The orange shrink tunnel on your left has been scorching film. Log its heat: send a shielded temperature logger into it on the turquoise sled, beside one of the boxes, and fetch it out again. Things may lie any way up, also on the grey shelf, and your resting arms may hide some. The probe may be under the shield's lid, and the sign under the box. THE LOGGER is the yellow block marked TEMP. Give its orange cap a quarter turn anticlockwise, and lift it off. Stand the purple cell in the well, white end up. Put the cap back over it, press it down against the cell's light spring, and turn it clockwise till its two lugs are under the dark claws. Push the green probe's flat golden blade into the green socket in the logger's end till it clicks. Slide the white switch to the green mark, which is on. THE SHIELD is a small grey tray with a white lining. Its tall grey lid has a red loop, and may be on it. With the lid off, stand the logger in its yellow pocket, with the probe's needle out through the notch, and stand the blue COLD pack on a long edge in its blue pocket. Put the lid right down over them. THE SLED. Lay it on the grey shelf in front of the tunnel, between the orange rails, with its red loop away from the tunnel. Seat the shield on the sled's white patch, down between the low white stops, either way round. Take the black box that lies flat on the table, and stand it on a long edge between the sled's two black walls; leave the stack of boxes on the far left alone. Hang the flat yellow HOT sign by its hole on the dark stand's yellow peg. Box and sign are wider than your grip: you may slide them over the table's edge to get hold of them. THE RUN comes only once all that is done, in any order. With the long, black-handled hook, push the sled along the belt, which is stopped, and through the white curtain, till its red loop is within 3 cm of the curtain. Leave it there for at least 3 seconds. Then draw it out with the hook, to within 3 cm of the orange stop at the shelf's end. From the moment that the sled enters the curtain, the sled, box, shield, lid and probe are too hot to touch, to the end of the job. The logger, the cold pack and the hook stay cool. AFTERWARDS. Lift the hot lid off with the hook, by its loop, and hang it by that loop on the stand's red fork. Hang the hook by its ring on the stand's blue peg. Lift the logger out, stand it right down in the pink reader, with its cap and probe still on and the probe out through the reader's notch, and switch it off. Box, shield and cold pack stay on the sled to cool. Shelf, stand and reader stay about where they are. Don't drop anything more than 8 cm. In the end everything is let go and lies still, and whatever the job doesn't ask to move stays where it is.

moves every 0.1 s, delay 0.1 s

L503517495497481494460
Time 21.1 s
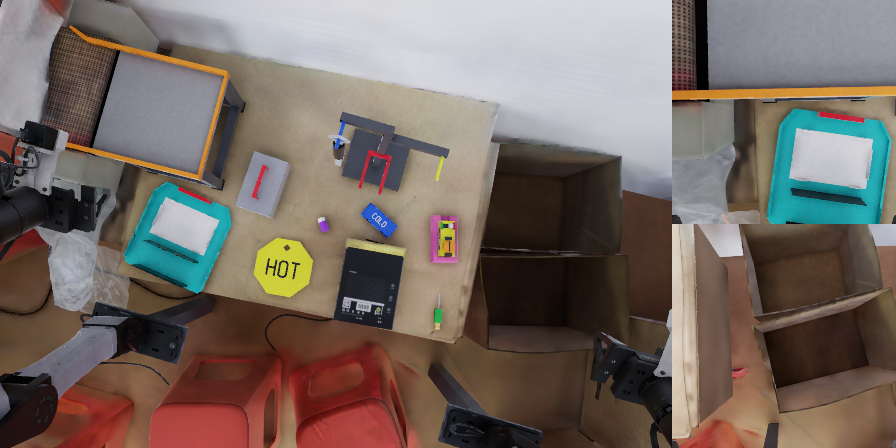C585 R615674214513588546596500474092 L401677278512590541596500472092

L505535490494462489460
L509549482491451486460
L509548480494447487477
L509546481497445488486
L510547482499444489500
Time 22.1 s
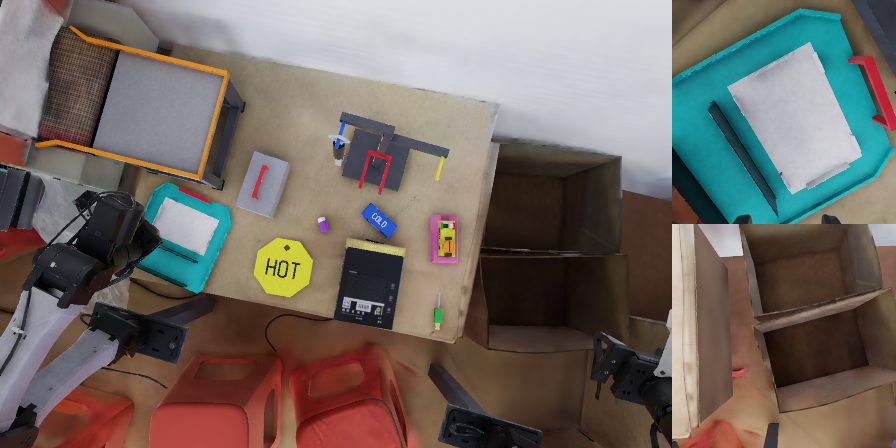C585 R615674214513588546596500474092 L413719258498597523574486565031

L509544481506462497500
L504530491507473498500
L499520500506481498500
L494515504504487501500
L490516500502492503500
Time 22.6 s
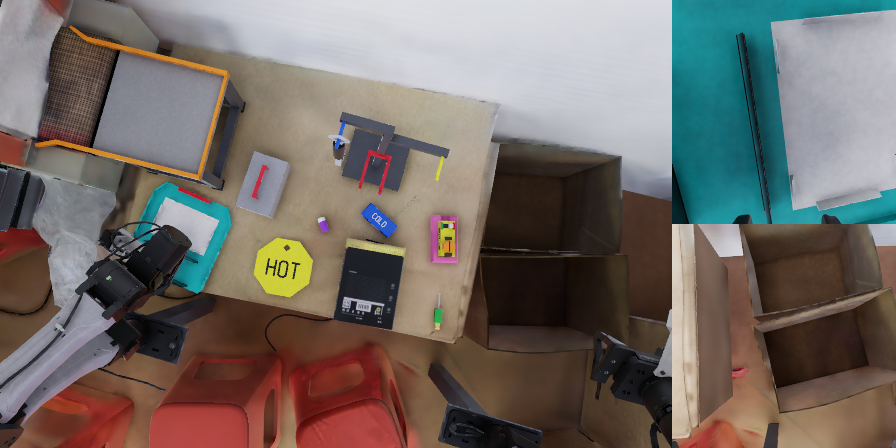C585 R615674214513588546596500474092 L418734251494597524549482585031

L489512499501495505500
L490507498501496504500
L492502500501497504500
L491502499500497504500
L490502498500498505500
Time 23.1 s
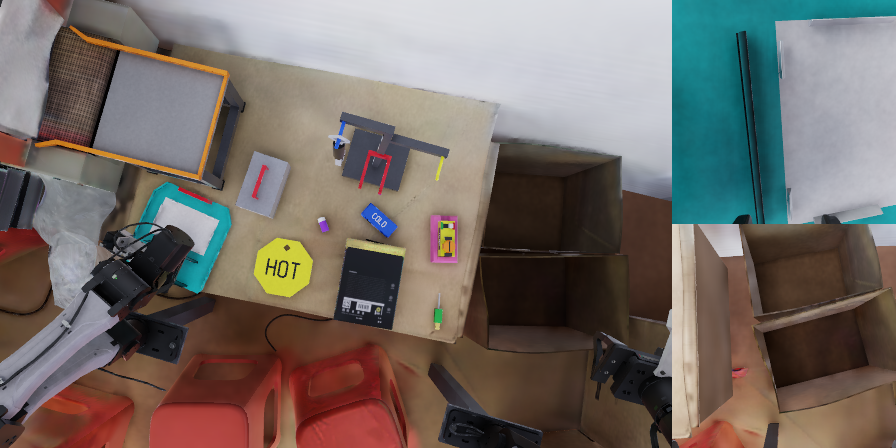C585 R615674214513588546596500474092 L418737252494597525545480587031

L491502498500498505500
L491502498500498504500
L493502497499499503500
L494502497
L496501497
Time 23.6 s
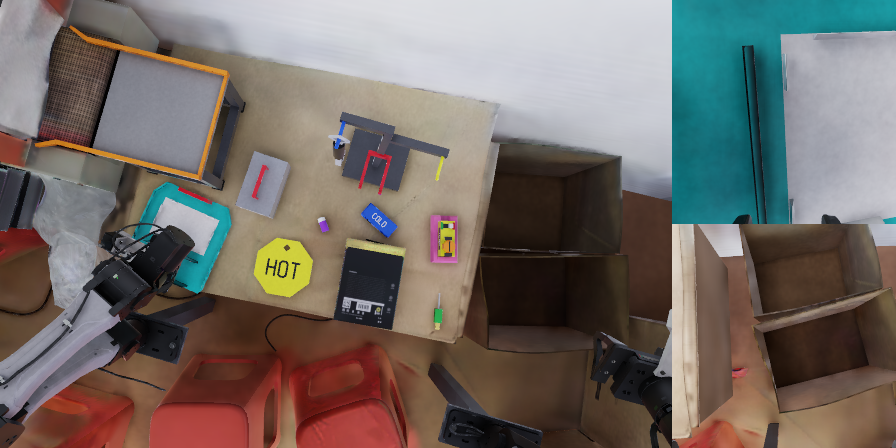C585 R615674214513588546596500474092 L416738252491596526544481587031

L497501497
L498500498
L498500498
L498500498
L499500499
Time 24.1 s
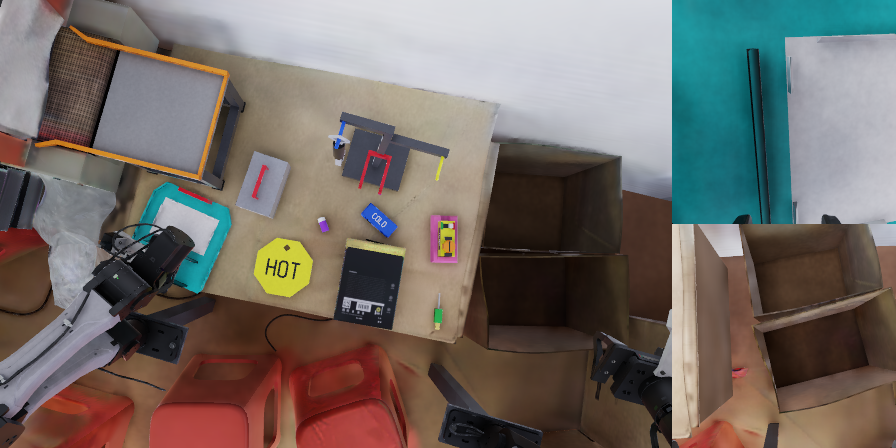C585 R615674214513588546596500474092 L416738251490596526544481588031

L499500499
hold
hold
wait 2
L497506501498499502500
L494512503496499504500
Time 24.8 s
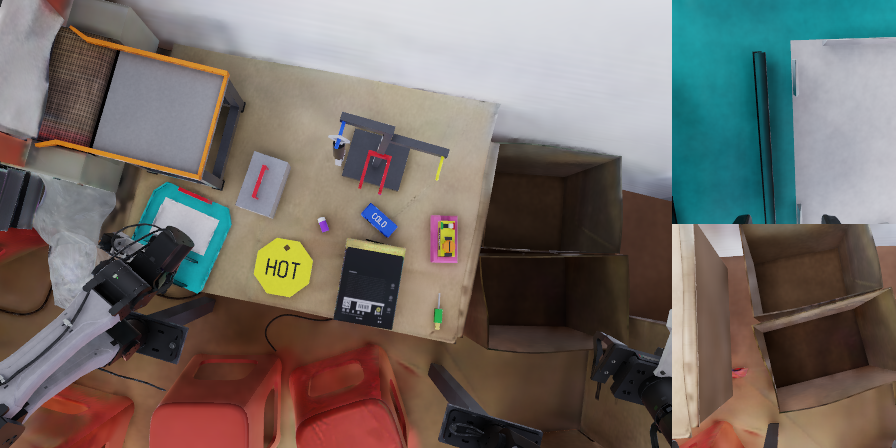C585 R615674214513588546596500474092 L415738251489596525544482588031

L495512503496499504500
L497513503496500504500
L500512504497500503500
L500513505497500503500
L501512507498500502500
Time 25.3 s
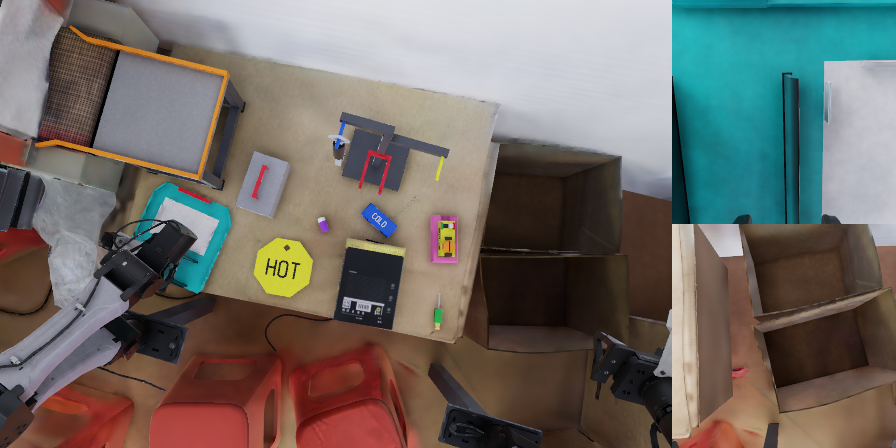C585 R615674214513588546596500474092 L412743250482597516543493590031

L502510507498500501500
L502509507499500501500
L503508507499500501500
L504507507499500501500
L505505508
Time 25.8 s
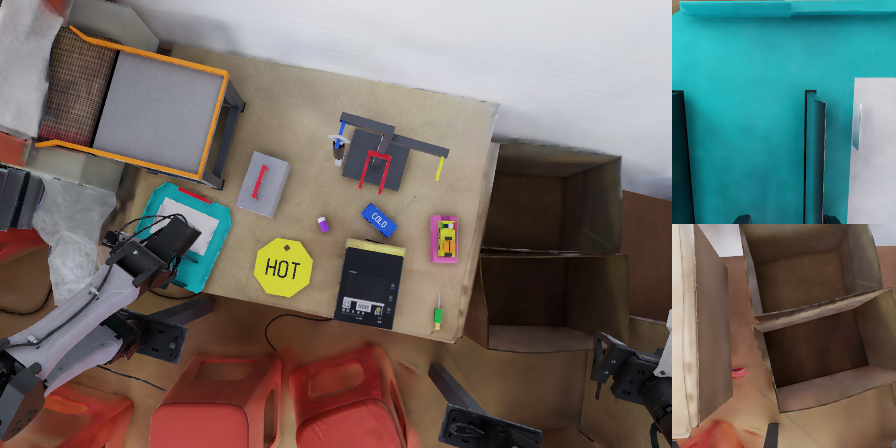C585 R615674214513588546596500474092 L410747249476597509541502591031

L506502509
L508499511503500497500
L508499511504501497500
L508499511504501497500
L508499510504501497500
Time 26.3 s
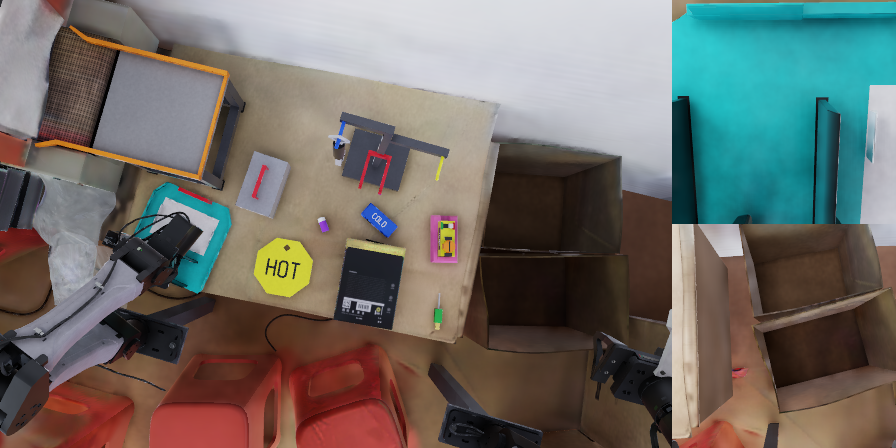C585 R615674214513588546596500474092 L410748249475596507541504591031

L507499509503501498500
L506498507
L504498505
L503499503
hold
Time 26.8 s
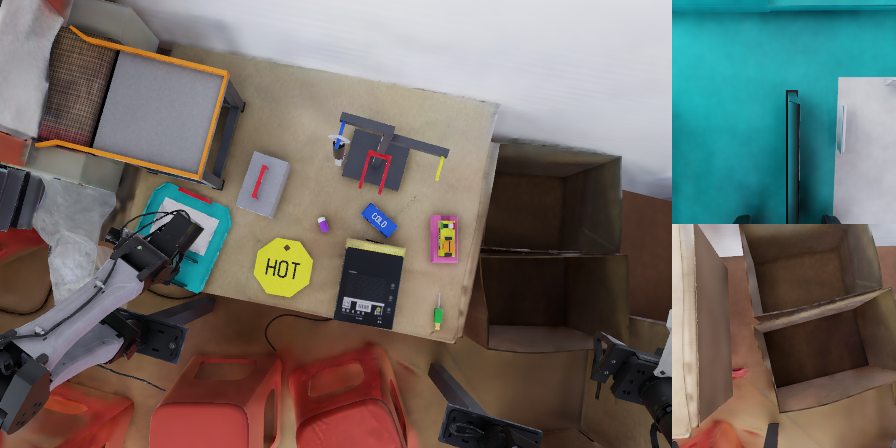C585 R615674214513588546596500474092 L411748251477597510541501591031

hold
L500500500500500500469
L500499500500500500469
L500500500500500500488
hold
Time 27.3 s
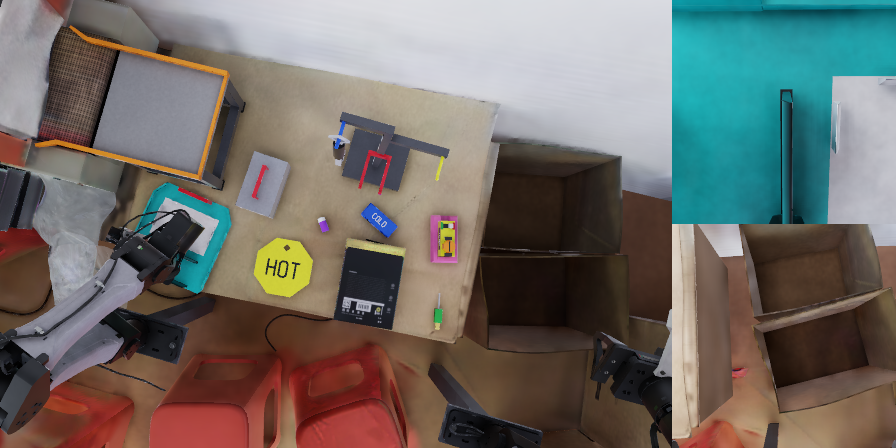C585 R615674214513588546596500474092 L411748252477597510541500591003

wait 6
R477493519507492500500 L495484494497500502498
R455487538513484499500 L491468488495500504498
R434484548519479499500 L492455488495500503498
R428483548522479500500 L491448488496500503498
R427482543525483502500 L491448488497498502498
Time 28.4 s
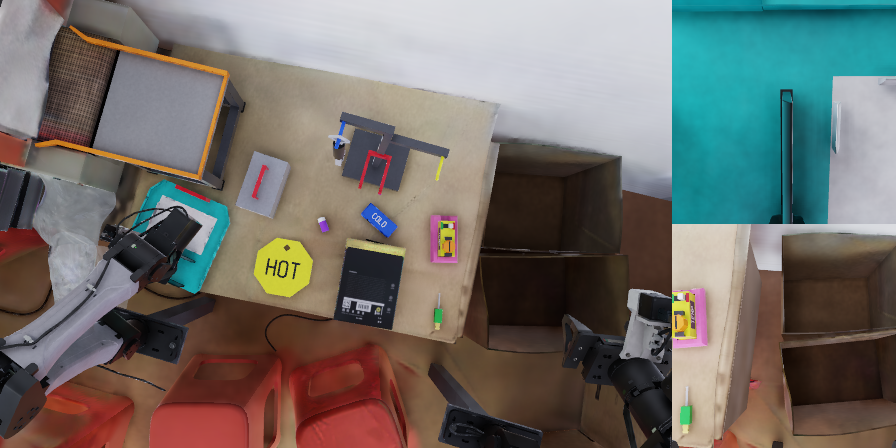C585 R599674224503584554600501493092 L412740252477597510542501591003

R426479541528486504500 L491450487497496502498
R425479538531489506500 L488456471501497501498
R425478537533492508500 L486460456505499499498
R424478535534494510500 L491456448508510496498
R424477535535495512500 L496451450510518494498
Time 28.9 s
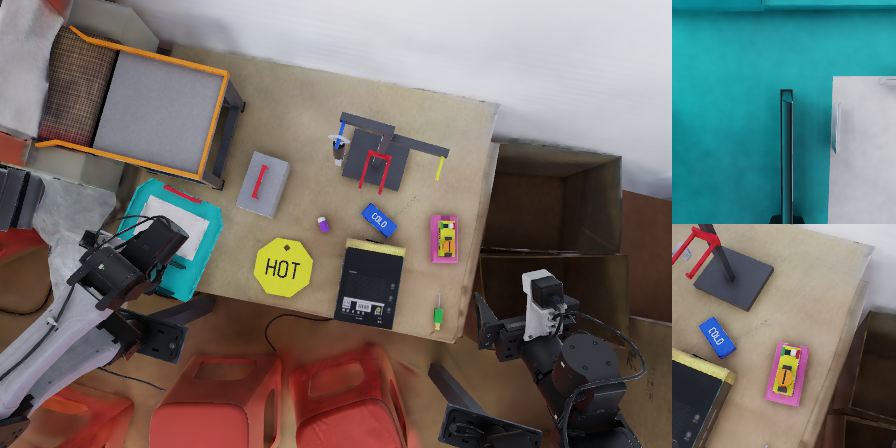C585 R565676236482568571598504521092 L414722248482597517544493589003

R427477534535495513500 L506446468508528495498
R430476533534496515500 L517439487508534496498
R431476534533496515500 L521438518507538501498
R431480533531495515500 L521442540506542506498
R431484532530493515500 L514455560504542512498
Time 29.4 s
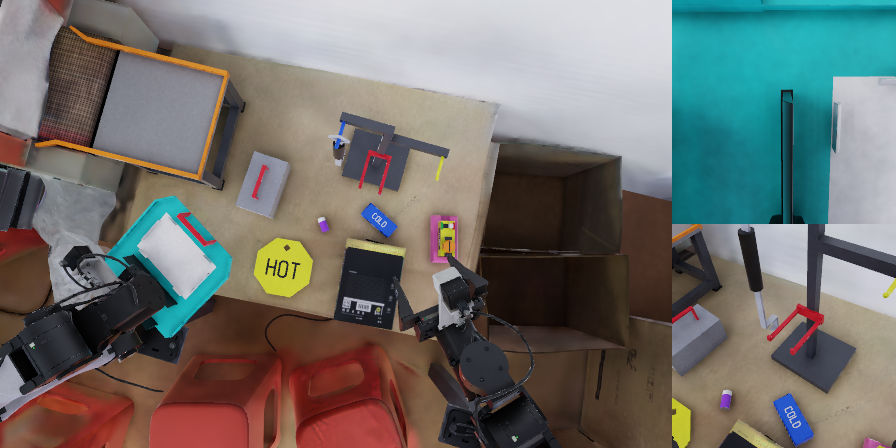C585 R534680244464543583593506537092 L421697241503595533573476564003

R431483530530491516500 L511467570502544514498
R429485532529489515500 L506480573499545512498
R427488532528487514500 L504483575499545509498
R426491534526483513500 L502488577499543506498
R424486537525480513500 L501493579500542503498
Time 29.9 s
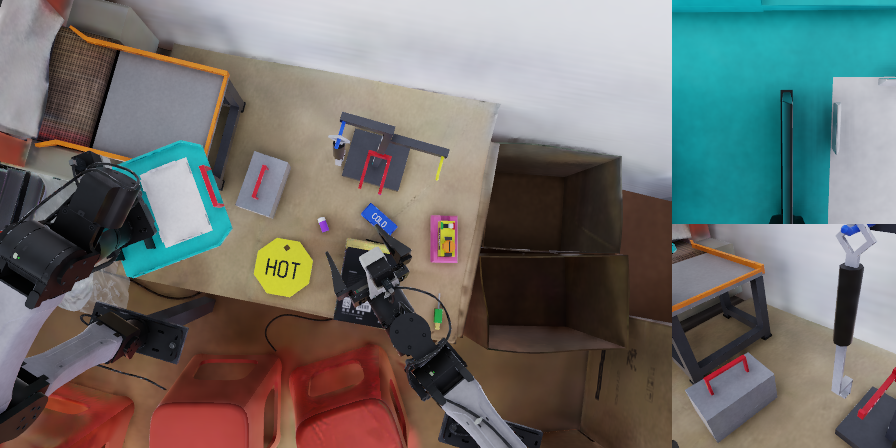C585 R507692257450522584587506550092 L420688270496596528596495529003

R425482541523476513500 L497499578500539501498
R427486541520474512500 L494502578500537500498
R435491542516473510500 L492505575501533498498
R442496542513474508500 L491507570500530498498
R456496539511476507500 L491506565503523497498
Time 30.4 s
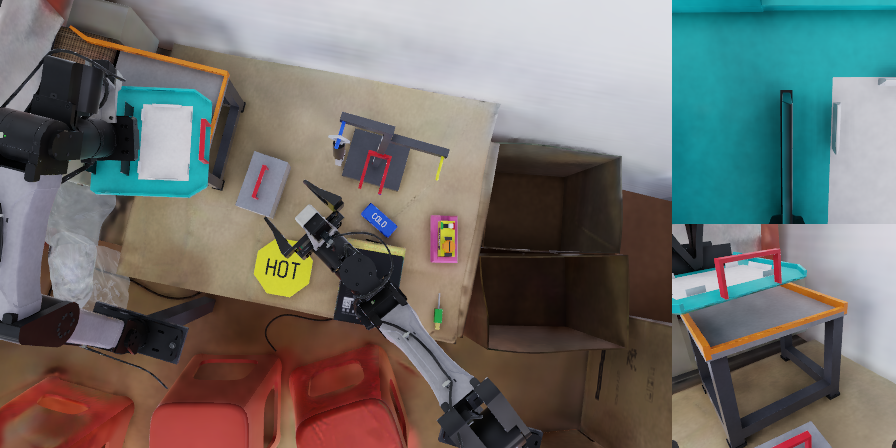C585 R478699276429503570570505571092 L413691303499597524600503492003

R465497534508478505500 L492502564507518496498
R472496527507482504500 L498504540506512495498
R477497524507486503500 L504506518504509495498
R485501514504490501500 L509508503502506494498
R493506506500493499500 L511509504504504494498
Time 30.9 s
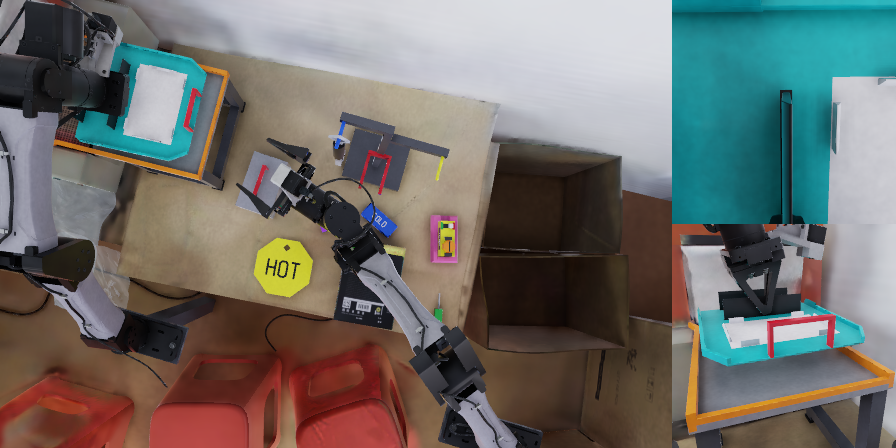C585 R466695291417487554555499584092 L408697321500597525597506477003

R498509501498495498500 L510505502506503493498
R499505501499497499500 L510500500507502493498
R500503501 L509490500508502493498
R501502502 L509489502507502494498
R501503502 L509488501505502494498
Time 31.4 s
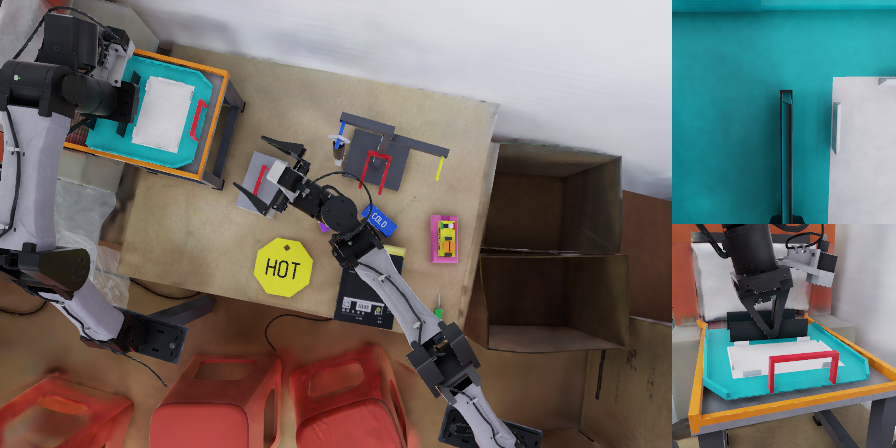C585 R464696291415488551552499586092 L408705320501598522597505475003

R501504502 L509487500505502494498
R500504501 L508487500505502494498
R499503500 L508488500505502494498
L508487500505502495498
L507488501504501496498
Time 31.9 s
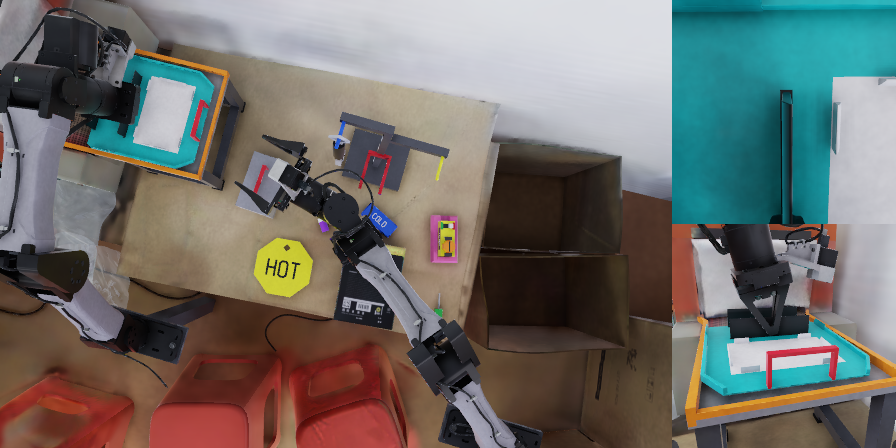C585 R465698292414489550551499586092 L409704319503597523597503474003

L505491501503501497498
L502496503
L501498503
L500499503
L500499503
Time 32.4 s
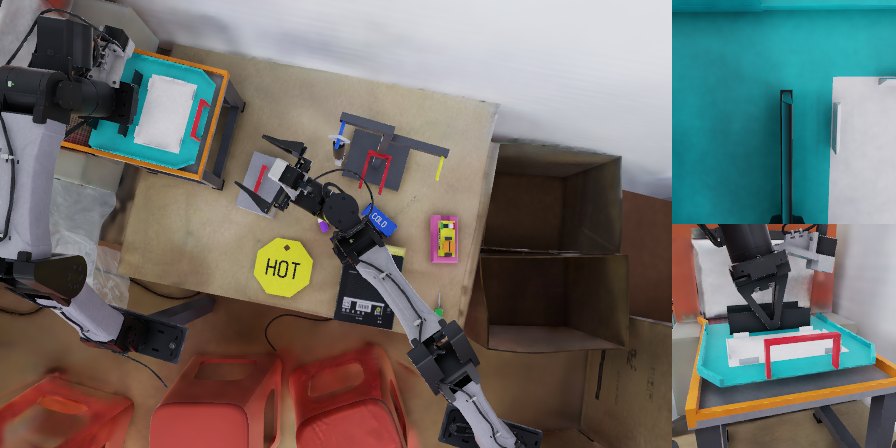C585 R465698292414489550551499586092 L410702319506597525596500474003

L500499502
L500499502
L500499502
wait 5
L499502500
L499502500
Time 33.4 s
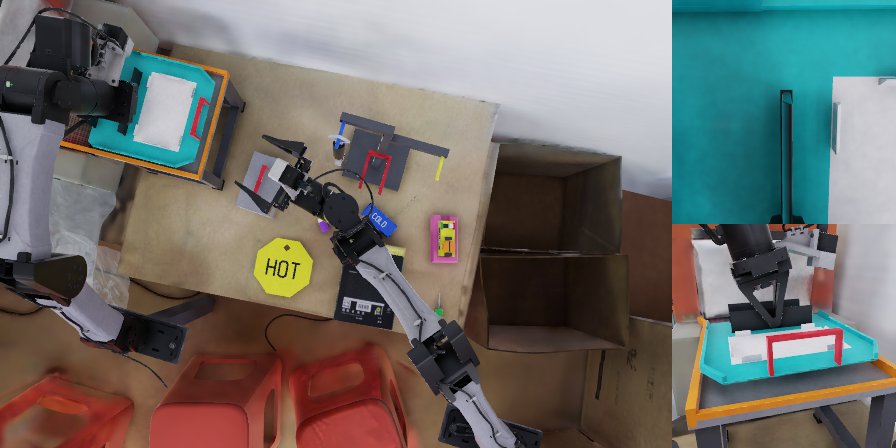C585 R465698292414489550551499586092 L410701320507596527596501474003

L499502500
L500504500
L500505501
L501506501
L500507501
L500510501497500501498
L499512500496500501498
L500513503497500501498
L500514505498500501498
L500515506
L499517504
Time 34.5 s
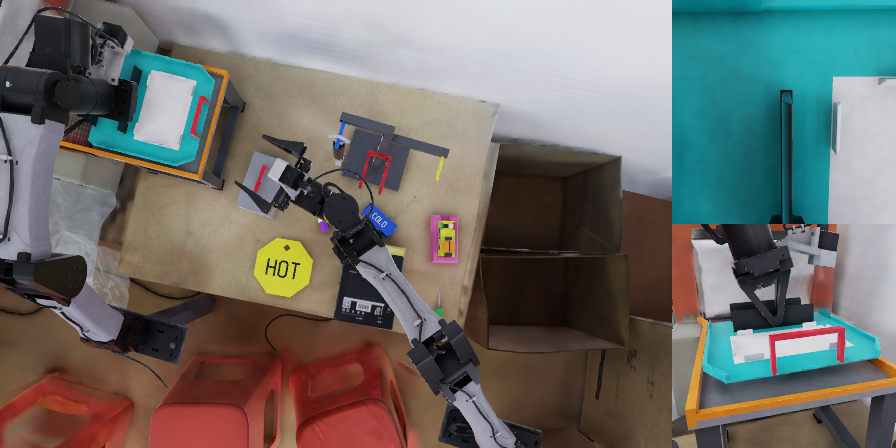C585 R465698292414489550551500586092 L410701321507596528596501473003

L499520501496499501498
L498523498495499501498
L498524495494499501498
L498522495494499501498
L499517496496499501498
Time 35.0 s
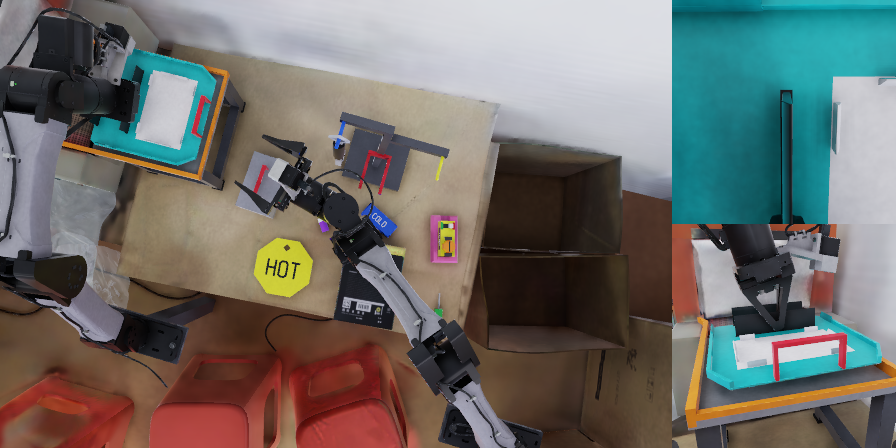C585 R465698292414489550551500586092 L410703321507596527596501473003

L499514497497499501498
L498514497497499501498
L498511497497499501498
L498510497497499501498
L498509497
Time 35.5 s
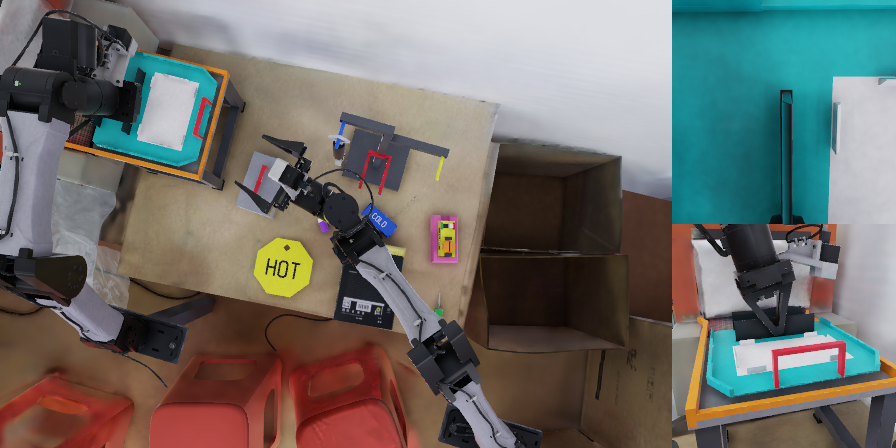C585 R465698292414489550551500586092 L410704321507596527596501473003

L498508497
L498508497
L499507497
L499507497
L498507497
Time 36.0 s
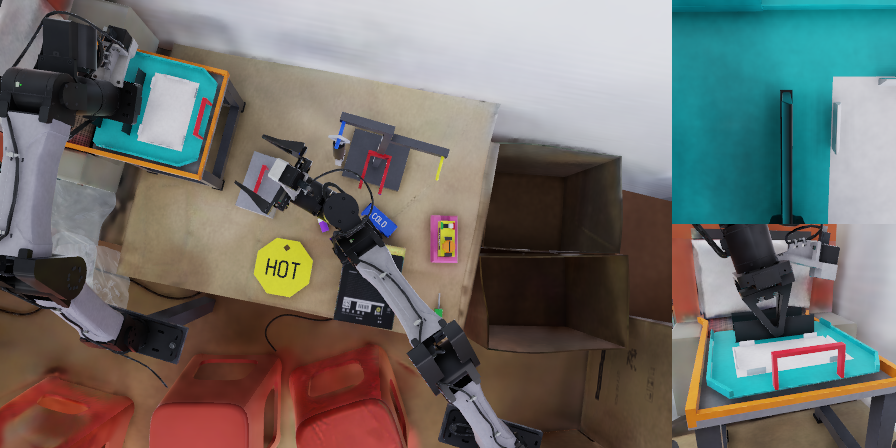C585 R465698292414489550551500586092 L410705321507596527596501474003

L498506497
L499506497
L500506497
L499506497
L499506497
L499506497
L500506497
L500505497
L500505498
L500505498
L500505498
L500505498
L500505499
L500504499
L499504499
L500504499
L500504499
L500504499
L500504499
L500504499
L500504499
L500504499
L499500498
L499496497497500500498
L499494496
L500492496
L501484499502501500498
L501482499503501500498
L500482499504501500498
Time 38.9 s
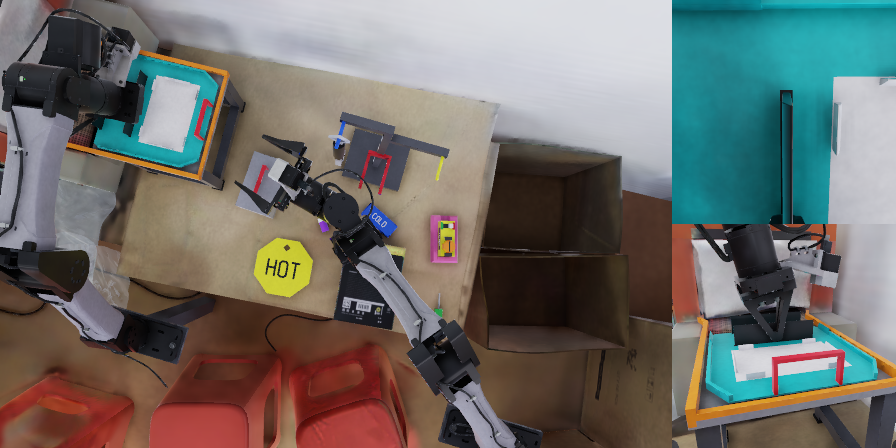C585 R465698292414489550551500586092 L410707320506597523597500474003

L500482499504501500498
L500483499504501500498
L500483499504501500498
L499482499504501500498
L500483499504501500498
L500483499504501500498
L500483499504501500498
L500484500504501500498
L501485502504501500498
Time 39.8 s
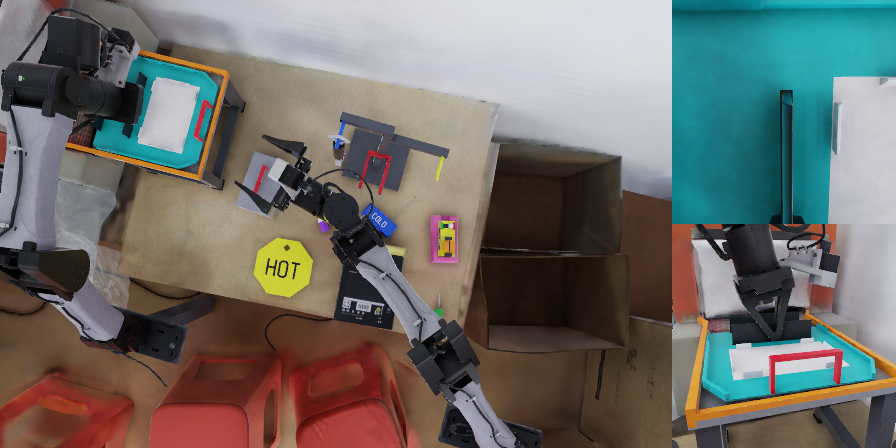C585 R465698292414489550551500586092 L410706319506598521597500474003

L501486504505501499498
L501488504505501499498
L501492504504501500498
L501492504504500500498
L501492503504500500498
L500492503503500500498
L500493503503500500498
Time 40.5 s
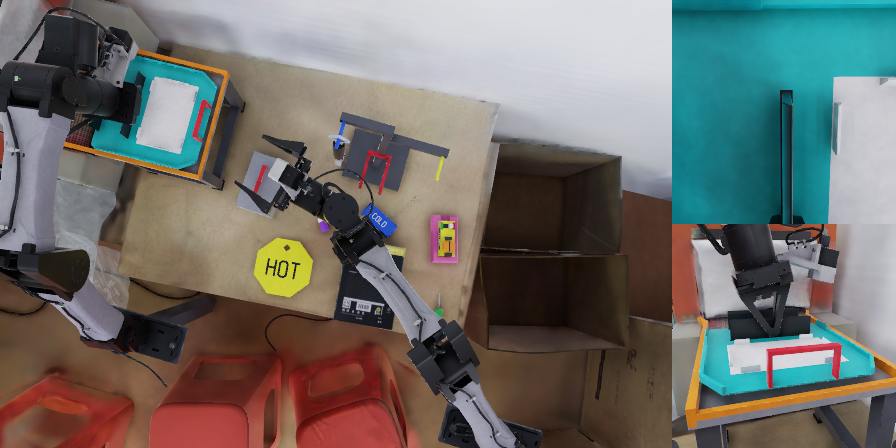C585 R465698292414489550551500586092 L410704319506597522597500474003

L501494503503500500498
L501496502
L501497502
L501500502
L500501502
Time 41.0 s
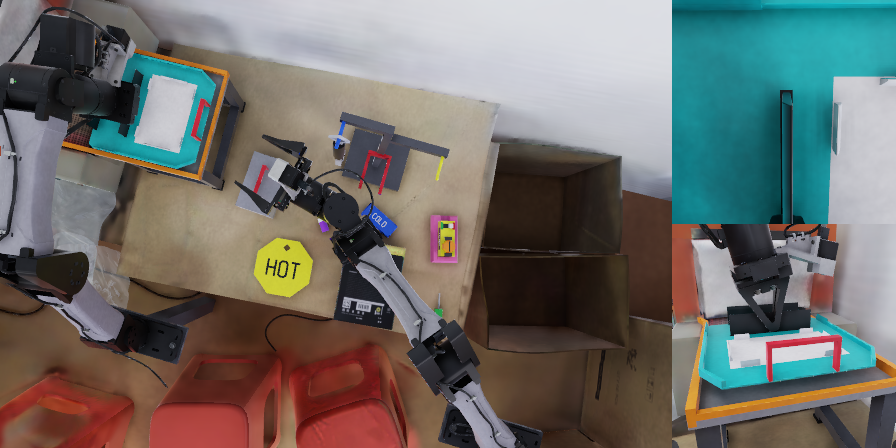C585 R465698292414489550551500586092 L410703319506597524597501474003

L500501502
L500501502
L500501502
L500501502
hold
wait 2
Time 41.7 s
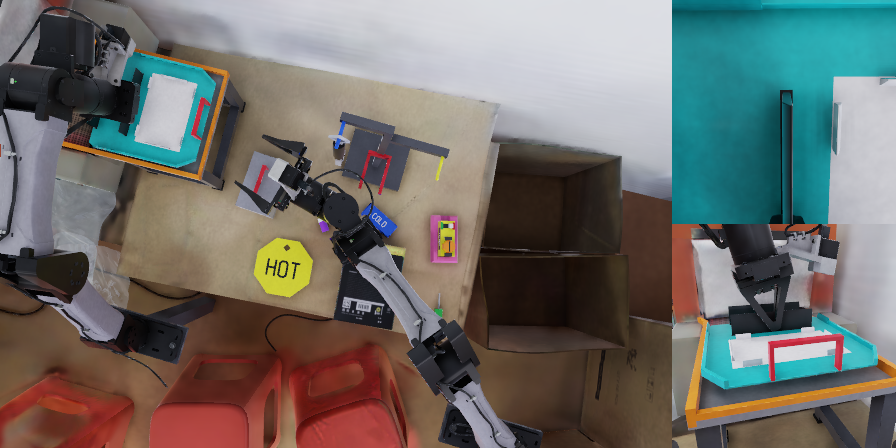C585 R465698292414489550551500586092 L410702320506597525597501474003

hold
L500502500
L500503501
L500505500
L500508500498500500498
L500509503
L501510505499500499498
L501510505
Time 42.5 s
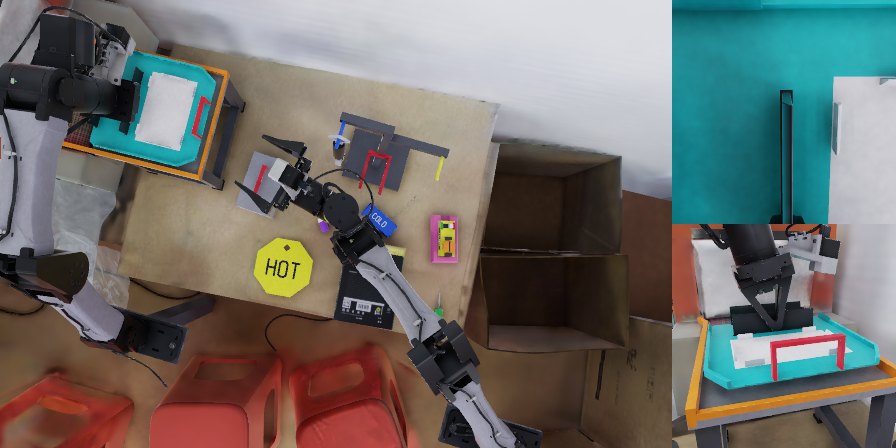C585 R465698292414489550551500586092 L410702320506597525597501474003

L501512503
L500515499
L499518496496500500498
L499515494496500500498
L499510496
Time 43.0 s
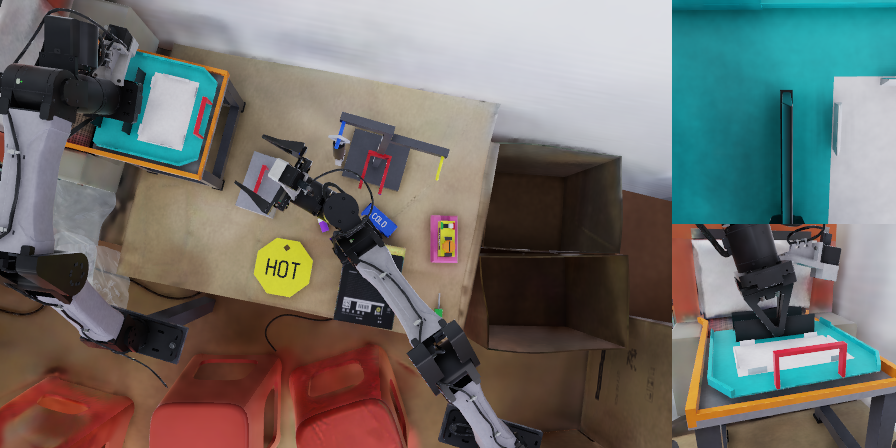C585 R465698292414489550551500586092 L410705321506597525597501474003

L499510496497500500498
L499510496497500500498
L499509496497500500498
L499509497497500500498
L499509497496500500498
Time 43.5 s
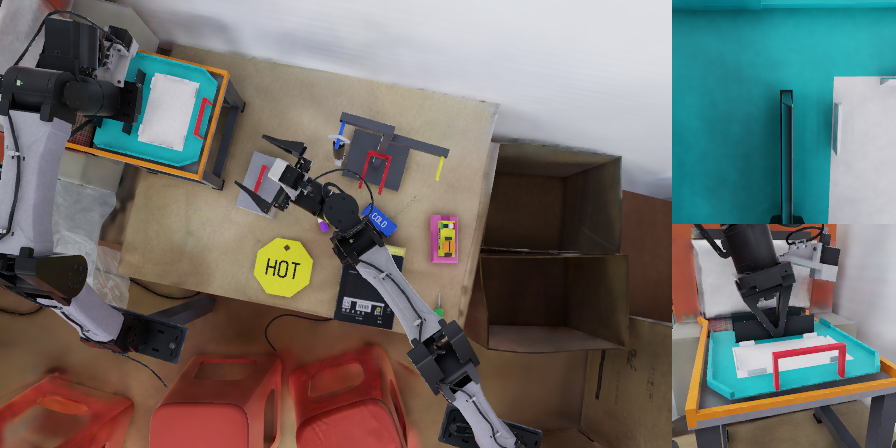C585 R465698292414489550551500586092 L410705321506596526597501474003

L499509496496500500498
L499509497497500500498
L499509497497500500498
L499508497497500501498
L500505499
L500503500
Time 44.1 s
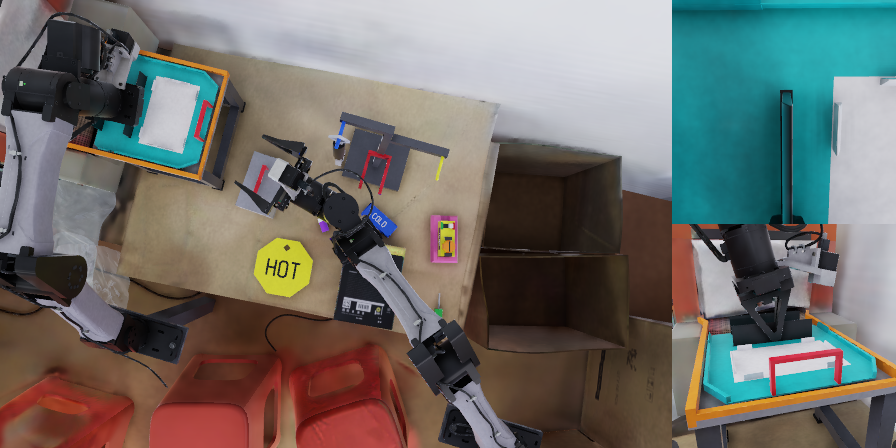C585 R465698292414489550551500586092 L410706320506597524597501474003

L499503500
L500502500
L500502500
L500502500
L500502500
L500502500
L500502500
L500502500
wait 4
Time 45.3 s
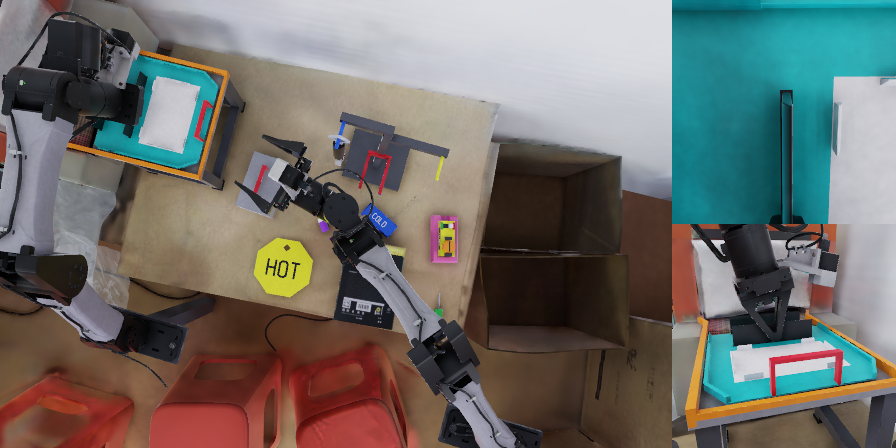C585 R465697292414489550551499586092 L410706320506597524597500474003

L500498500
L500495500
L500495500500500500520
L500495500501500499520
L500494500501500499515
L500494500
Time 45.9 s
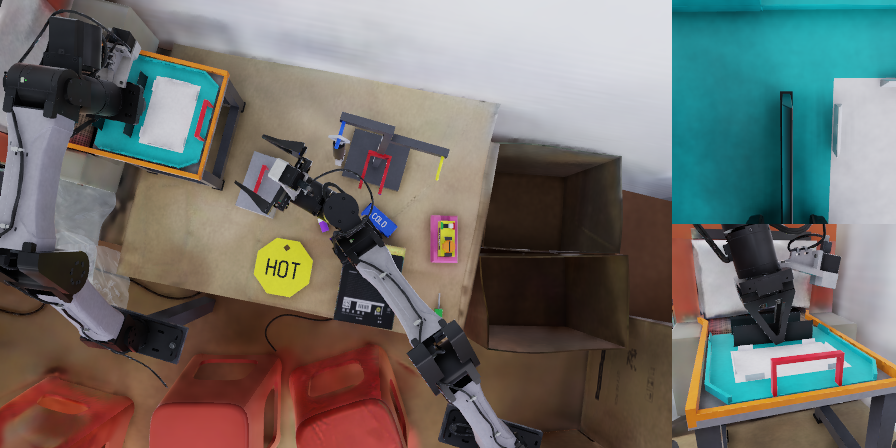C585 R465697292414489550551499586092 L410707320506597523597500474021

L501494500
L501495499
L500496499
L500496499
L499486497504500500500
L499477495507500499500
L497467491510500499500
L496458488512500499500
L497464489510500499500
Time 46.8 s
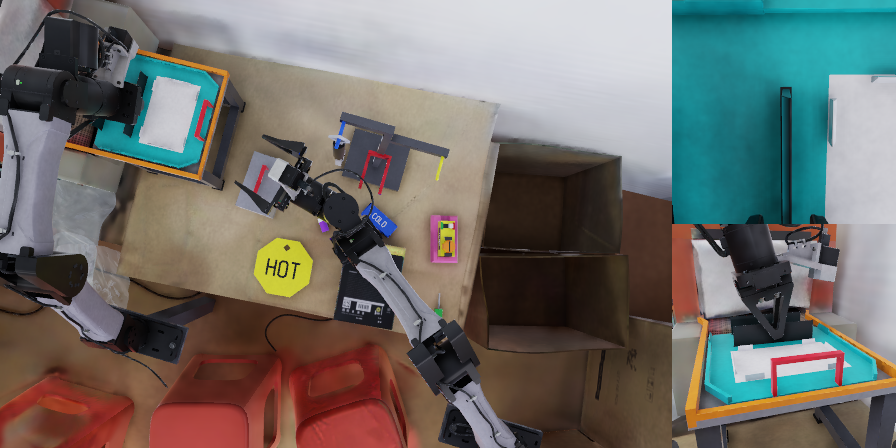C585 R465697292414489550551499586092 L410703319506596526597501474021

L498475494507500499500
L498490496504500500500
L499496498
L499496498
L499495498
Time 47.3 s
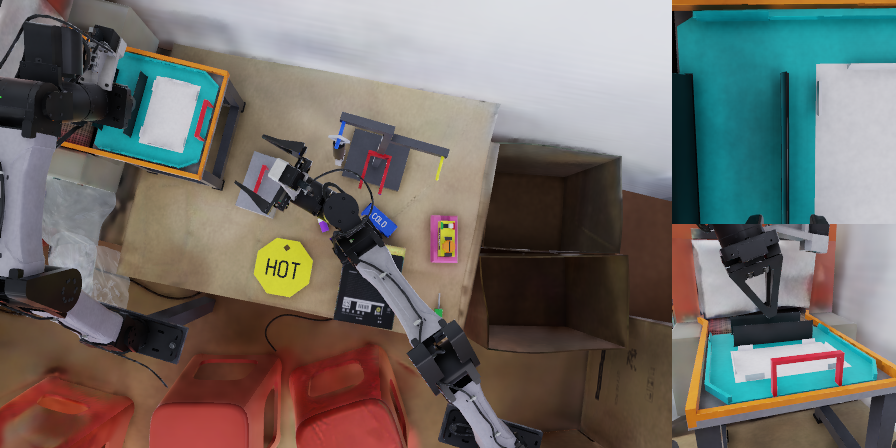C585 R465697292414489550551499586092 L410697318507595531597501474021

L499494499
L499492500503500499500
L500492502503500499500
L500496503
L500499504
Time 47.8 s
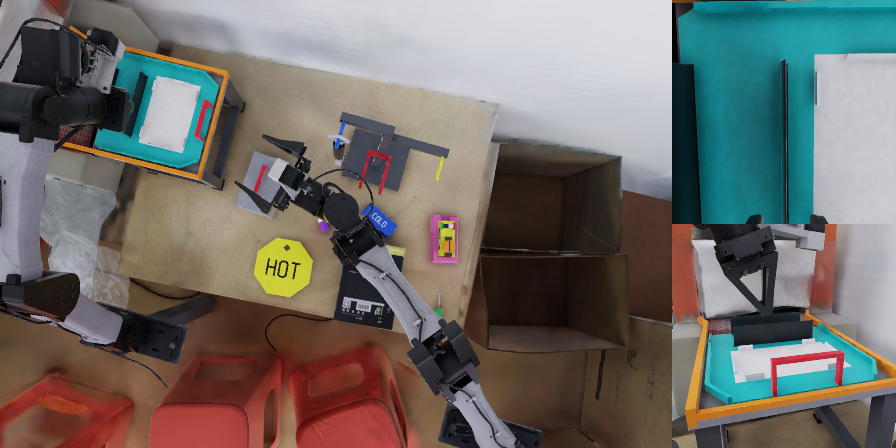C585 R465697292414489550551499586092 L410696316507595532597502474021

L500499503
L500500502
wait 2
R509494494501509503494
R517488488501518505494
R525498475493526502500
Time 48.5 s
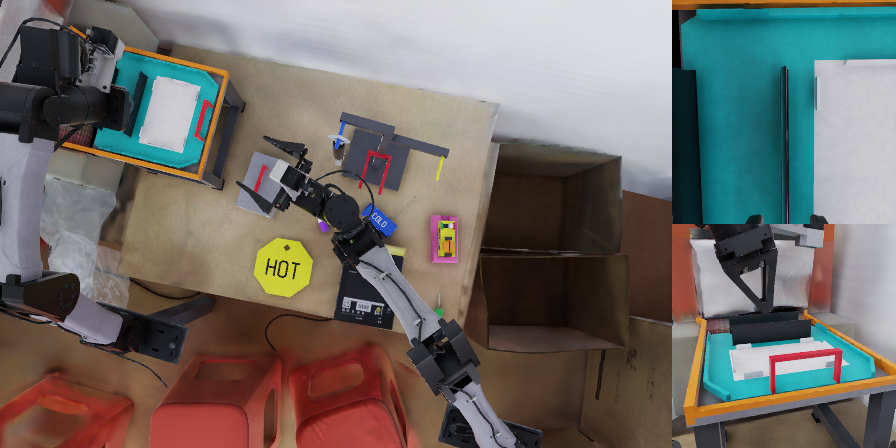C585 R466701291416490553553500585089 L410695317507594533597502474021

R526489462490531501500
R526472447487531498500
R528465441484532496500
R531467451480528494500
R534480464476525491500
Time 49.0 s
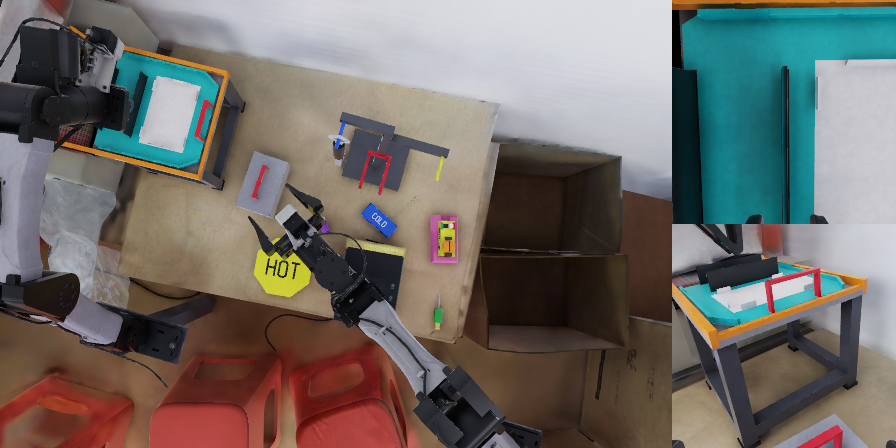C585 R472703271435508575576510565087 L410695317507594533597502474021

R535501476472519487500
R534521479469514483500
R533527481468510481500
R533521481469507482500
R535515481470504481500
